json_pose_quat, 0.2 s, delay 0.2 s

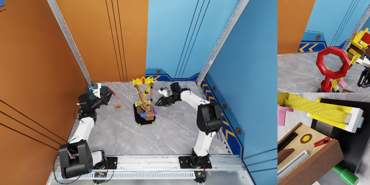R 379 -91 121, 5 77 -64, 35 -61 -71, 38. L 375 246 283, 75 -65 -4, -58 -70 41, 9. Camera -129 51 876, 64 1 -76, 0 -100 -1
{"right": {"position": [0.379, -0.091, 0.121], "rotation": [0.413, -0.893, -0.151, -0.098], "gripper": 0.038}, "left": {"position": [0.375, 0.246, 0.283], "rotation": [0.372, 0.715, -0.106, 0.583], "gripper": 0.009}}

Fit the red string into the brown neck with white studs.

{"left": {"position": [0.359, 0.227, 0.316], "rotation": [0.404, 0.630, -0.149, 0.646], "gripper": 0.000}}
